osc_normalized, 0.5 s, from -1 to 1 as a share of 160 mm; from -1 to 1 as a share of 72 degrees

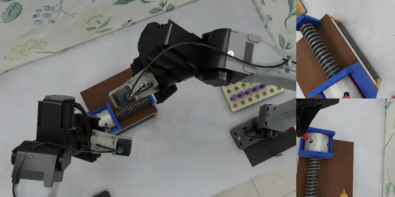R 219 28 291, 24 62 -75, 93 8 37, 6. L 168 128 188, 7 -51 -85, -78 50 -37, 6. Camera 44 70 899, 21 -10 -97, -43 -90 0

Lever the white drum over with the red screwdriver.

[0.004, 0.003, 0.003, -0.002, 0.000, 0.001, 1.00, 0.095, 0.007, 0.028, -0.054, 0.137, 0.152, 1.00]
